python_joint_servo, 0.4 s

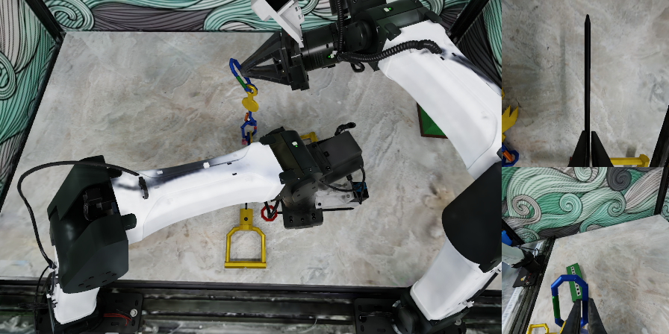R joints 21 108 101 -44 -65 -33, 362 0 294, -8 94 -32, 97 0 -26, 6. L joints -64 122 101 -59 3 20, 192 -106 84, 3 -20 -98, -100 -9 -2, 5. Camera -2 -18 698, 42 3 -91, 2 -100 -2
right.servo_j([0.374, 1.884, 1.769, -0.775, -1.138, -0.575])
right.gripper.move(0.006)
left.servo_j([-1.109, 2.126, 1.764, -1.023, 0.054, 0.350])
left.gripper.move(0.005)

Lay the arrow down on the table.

right.gripper.move(0.000)
left.servo_j([-1.125, 2.240, 1.821, -0.937, 0.111, 0.455])
left.gripper.move(0.000)
